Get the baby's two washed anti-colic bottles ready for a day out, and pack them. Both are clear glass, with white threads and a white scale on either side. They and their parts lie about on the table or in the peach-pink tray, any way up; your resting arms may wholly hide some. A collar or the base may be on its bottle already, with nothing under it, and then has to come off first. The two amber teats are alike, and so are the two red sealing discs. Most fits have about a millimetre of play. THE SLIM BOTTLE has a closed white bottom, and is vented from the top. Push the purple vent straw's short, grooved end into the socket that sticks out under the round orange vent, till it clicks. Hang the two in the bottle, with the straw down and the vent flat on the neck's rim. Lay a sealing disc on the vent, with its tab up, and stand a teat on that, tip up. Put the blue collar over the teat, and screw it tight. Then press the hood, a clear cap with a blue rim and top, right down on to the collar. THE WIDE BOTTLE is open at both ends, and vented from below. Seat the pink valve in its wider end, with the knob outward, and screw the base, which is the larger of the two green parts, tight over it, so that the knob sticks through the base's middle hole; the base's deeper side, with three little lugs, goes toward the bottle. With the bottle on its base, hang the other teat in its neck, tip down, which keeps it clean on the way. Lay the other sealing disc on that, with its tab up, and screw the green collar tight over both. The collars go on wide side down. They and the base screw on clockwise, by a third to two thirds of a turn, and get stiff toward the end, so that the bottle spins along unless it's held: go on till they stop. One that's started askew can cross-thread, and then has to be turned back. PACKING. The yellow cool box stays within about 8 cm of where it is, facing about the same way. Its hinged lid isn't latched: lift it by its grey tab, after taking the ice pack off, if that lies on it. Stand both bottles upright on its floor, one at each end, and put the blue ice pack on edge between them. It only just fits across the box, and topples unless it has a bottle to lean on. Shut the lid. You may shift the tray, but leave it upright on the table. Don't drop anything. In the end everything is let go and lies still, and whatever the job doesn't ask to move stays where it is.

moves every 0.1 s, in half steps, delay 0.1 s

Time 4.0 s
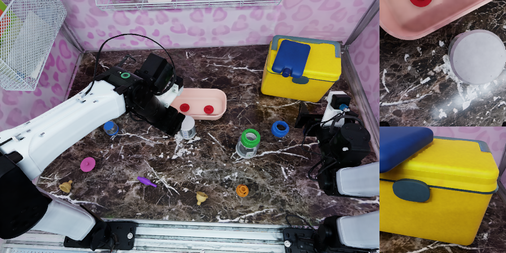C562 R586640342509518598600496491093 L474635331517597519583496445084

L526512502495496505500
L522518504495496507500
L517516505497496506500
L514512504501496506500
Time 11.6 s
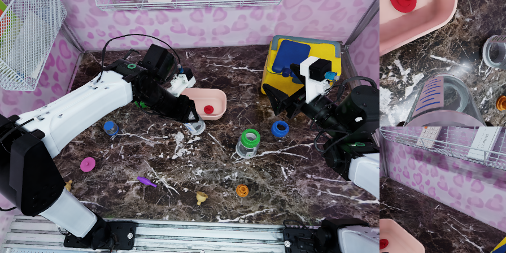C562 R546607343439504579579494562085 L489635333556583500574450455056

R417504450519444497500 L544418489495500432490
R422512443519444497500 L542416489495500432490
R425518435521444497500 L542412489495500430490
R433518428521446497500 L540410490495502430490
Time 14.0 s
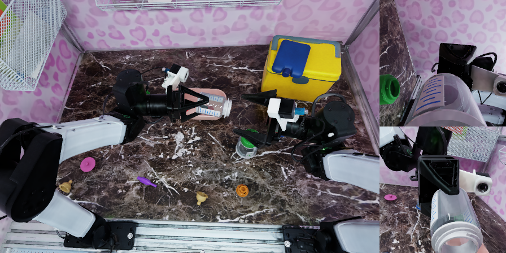C562 R522614323404498527526478594085 L500616331600501498500402482056

L502476486511504494490
L501478492511504494490
L499482496509502495490
L498486498507500497490
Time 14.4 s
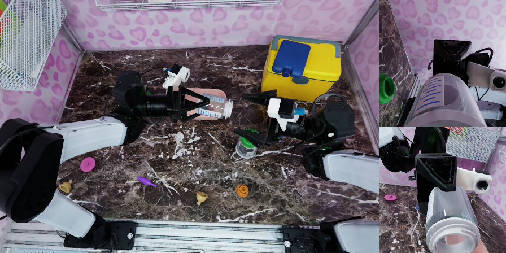C562 R522614323404498527526478594085 L501615329600498495498402479056

L498490498
L498494500
L500496500
hold
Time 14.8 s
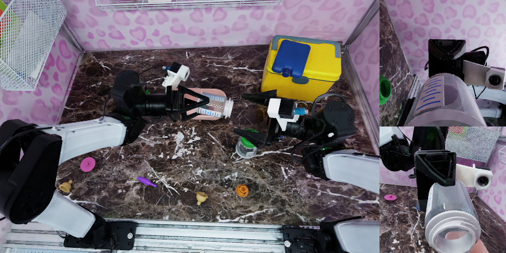C562 R522614323404498527526478594085 L501613329600497495496403477056

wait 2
R482498511
R466496523500496498500
R470496525
R469492531
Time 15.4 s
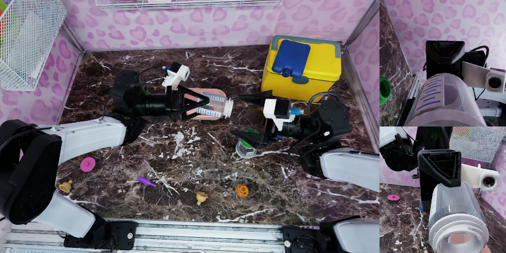C562 R519614323403498524523478595085 L501613329600497495496403477056

R469494527
R467496527
R471496528
R477496527498506500500
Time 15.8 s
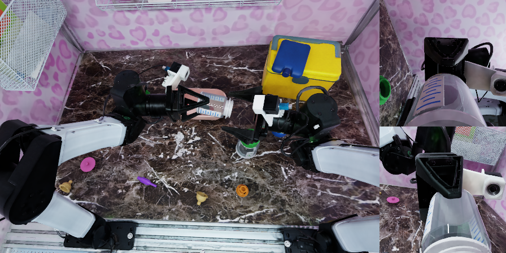C562 R514614325402498522522477595085 L501613329600497495496403477056

R478496523
R480496521
R483496519
R483496519
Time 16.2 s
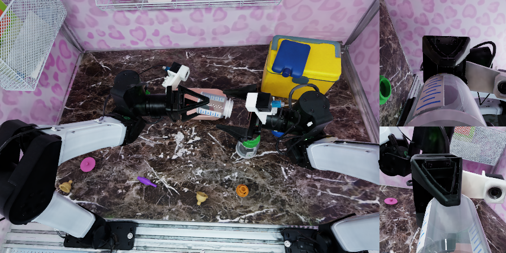C562 R511614326403498522522477595085 L501613329600498495496403477056

R481496519
R485496518
R491496517
R495496517
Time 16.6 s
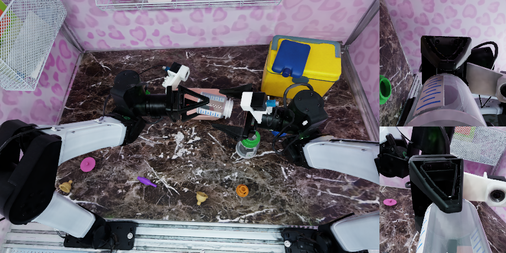C562 R509614327403498522522477595085 L501613329600498495497403477056

R495496515
R496496512
R497500506
hold
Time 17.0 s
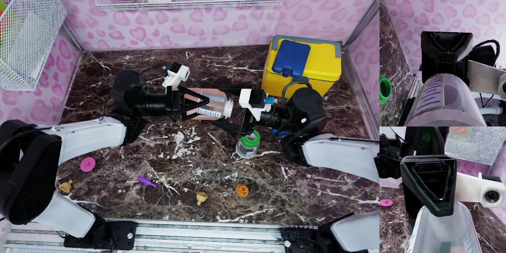C562 R508613329403499524524477594085 L501613329600498495497403477056

hold
hold
R500498500500500500460
R500498498500500500460
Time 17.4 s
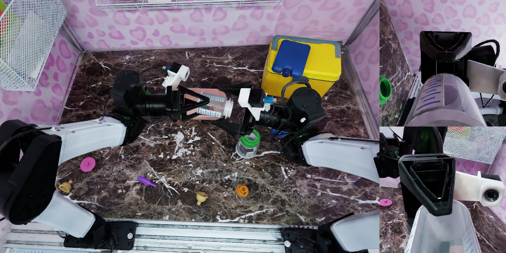C562 R508614329403499525524478594076 L501613329600498495497403477056

R500500500500500500460
R502498500502500500460
R502498500502500500460
R502498500502500500460
